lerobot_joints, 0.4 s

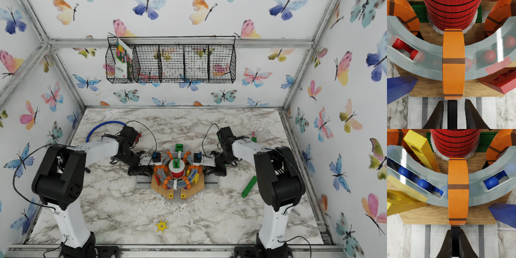R joints 17 109 67 -38 -28 -71, 323 -121 42, 1 50 -86, 100 0 1, 10. L joints -16 109 67 -40 29 73, 321 135 42, -2 -49 -87, -100 1 1, 28. Camera -122 -60 883, 63 0 -78, 0 -100 0
{"right_j1.pos": 16.8, "right_j2.pos": 109.5, "right_j3.pos": 66.6, "right_j4.pos": -37.8, "right_j5.pos": -28.0, "right_j6.pos": -70.5, "right_grip.pos": 11, "left_j1.pos": -15.6, "left_j2.pos": 109.0, "left_j3.pos": 66.8, "left_j4.pos": -40.2, "left_j5.pos": 29.5, "left_j6.pos": 72.7, "left_grip.pos": 30}

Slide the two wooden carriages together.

{"right_j1.pos": 18.7, "right_j2.pos": 110.2, "right_j3.pos": 67.9, "right_j4.pos": -37.5, "right_j5.pos": -27.7, "right_j6.pos": -68.8, "right_grip.pos": 0, "left_j1.pos": -15.6, "left_j2.pos": 109.1, "left_j3.pos": 66.9, "left_j4.pos": -40.2, "left_j5.pos": 29.5, "left_j6.pos": 72.7, "left_grip.pos": 30}
